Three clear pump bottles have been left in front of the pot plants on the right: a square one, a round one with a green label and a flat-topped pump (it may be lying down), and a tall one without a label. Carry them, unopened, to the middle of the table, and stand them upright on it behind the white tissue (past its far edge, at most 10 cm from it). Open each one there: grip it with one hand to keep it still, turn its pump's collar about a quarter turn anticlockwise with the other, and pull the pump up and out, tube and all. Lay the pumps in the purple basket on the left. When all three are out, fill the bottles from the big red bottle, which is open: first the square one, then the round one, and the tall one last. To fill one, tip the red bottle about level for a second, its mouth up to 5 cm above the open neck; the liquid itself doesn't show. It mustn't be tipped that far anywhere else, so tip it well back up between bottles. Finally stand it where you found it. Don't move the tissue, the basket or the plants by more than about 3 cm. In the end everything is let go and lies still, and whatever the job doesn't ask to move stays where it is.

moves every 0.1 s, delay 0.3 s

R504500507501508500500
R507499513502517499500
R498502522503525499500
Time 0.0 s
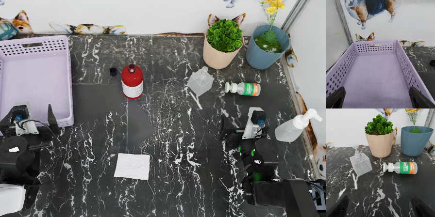C564 R572689341491521597599508507093 L420683340481514597598507518092

R489499529506530498500
R485499531507532498500
R488499528507533497500
R495498521506531498500
R493501519504530497500
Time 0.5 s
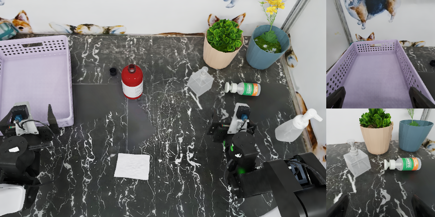C564 R564696349509525596599503490093 L420683340481514597598507518092

R490508518501528496500
R487512516499525496500
R484512515499521496500
R485511514499518497500
R484509514499515497500
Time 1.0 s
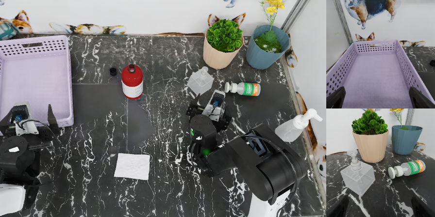C564 R554696360537518591593502462093 L420683340481514597598507518092

R485509512499513497500
R492508506498510497500
R494508504498509497500
R495507503498507497500
R492506505499507498500
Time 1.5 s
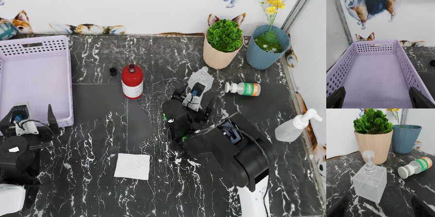C564 R545698368550517585586503449093 L420683340481514597598507518092

R492505504499505498500
R493505503499505498500
R494506502499505498500
R494506502499505498500
R493505502500505498500
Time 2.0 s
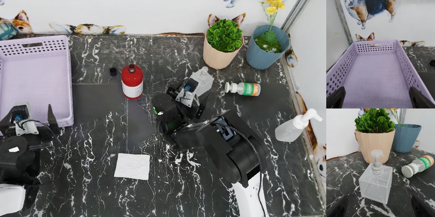C564 R543699370554517583584502445093 L420683340481514597598507518092

R495504501500504498500
R498504499499503498500
R500504498499503498500
R500503497499503498500
R500502498500503498500
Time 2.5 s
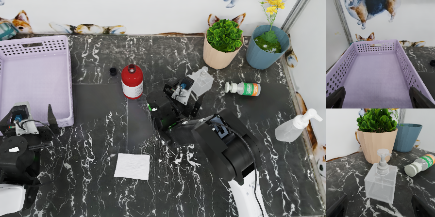C564 R541699372556516581582503443093 L420683340481514597598507518092

R499502498
R499502498
R499502498
hold
hold
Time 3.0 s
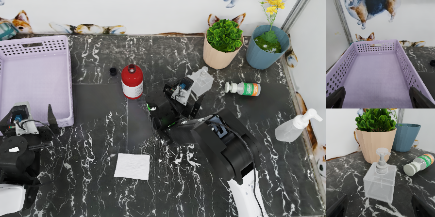C564 R541700372558516580581501441093 L420683340481514597598507518092

hold
hold
hold
R505495506501504499500
R510489511502508497500
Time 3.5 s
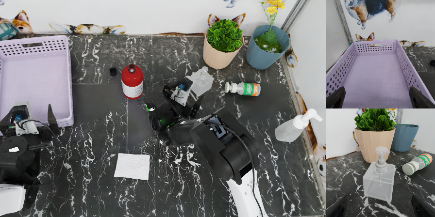C564 R541700372559516579580501440093 L420683340481514597598507518092

R514490516504511497500
R517495517504513496500
R521506515502512495500
R519512512501510496500
R516512509501507497500
R512508508502505498500
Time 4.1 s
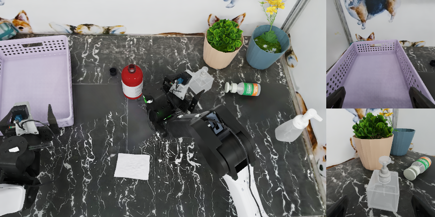C564 R542698378567510573574503432093 L420683340481514597598507518092

R510503508502504499500
R510500507502503499500
R511499507
R511500507
R511501507
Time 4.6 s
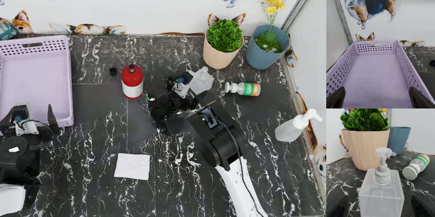C564 R546704380572508569569501428093 L420683340481514597598507518092

R509501507
R507499506
R504499505
R503498504
R502499504
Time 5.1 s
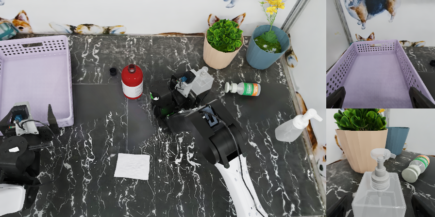C564 R549704382573507567568501426093 L420683340481514597598507518092

R502499504
R502499504
R502500504
R501500503
R500500502
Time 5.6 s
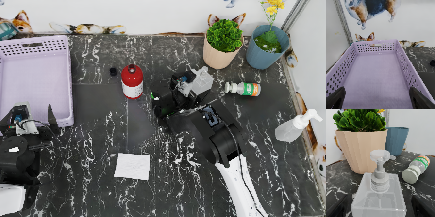C564 R549704382574507567567501426093 L420683340481514597598507518092

hold
R499501501500500500460
R500501500500500500460
R500500500500501500460
R500500499500501500460
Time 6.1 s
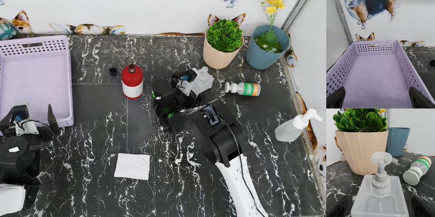C564 R550704383573507568568501427075 L420683340481514597598507518092

R500500499500501500460
R501500499499501500460
hold
hold
hold
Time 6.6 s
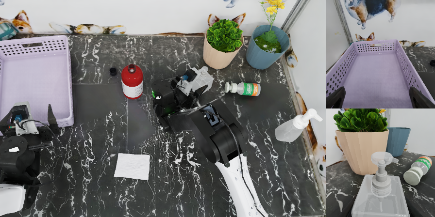C564 R549704383573507568568501427061 L420683340481514597598507518092

hold
hold
hold
hold
hold
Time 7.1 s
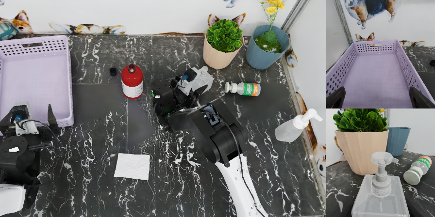C564 R549704383573507567568502426061 L420683340481514597598507518092

hold
R499491499499499499490 L508504500497507500460
R498482500498497498490 L515508499494513499460
R491472498500492499490 L522508498492520499476
R484462499503486501490 L525505496492524499500
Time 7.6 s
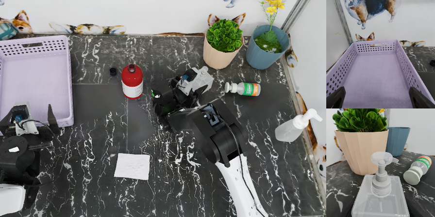C564 R550704383574507567567501426061 L420683340482514597598507518074

R473459495506479503490 L526503496492526499500
R462457493509474505490 L526502496492527500500
R454462489509470505490 L526501496493527500500
R452467488509469505490 L526499496494527500500
R454469487509468505490 L526499495494527501500
